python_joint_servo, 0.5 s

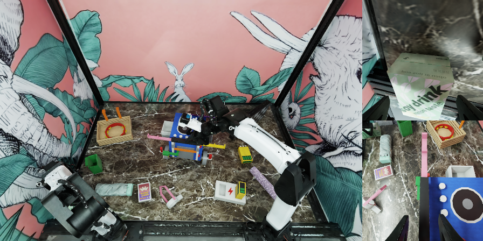R joints 36 102 96 -49 -31 -37, 323 23 231, 10 70 -71, 99 -15 -1, 39. L joints 49 81 44 -54 -15 44, 93 496 48, -22 15 -96, 13 -98 -18, 87. Camera -122 55 888, 63 0 -77, 0 -100 1
right.servo_j([0.621, 1.780, 1.671, -0.858, -0.541, -0.651])
right.gripper.move(0.039)
left.servo_j([0.857, 1.413, 0.776, -0.943, -0.258, 0.763])
left.gripper.move(0.087)

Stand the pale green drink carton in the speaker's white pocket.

right.gripper.move(0.040)
left.servo_j([0.876, 1.462, 0.735, -0.859, -0.259, 0.785])
left.gripper.move(0.088)
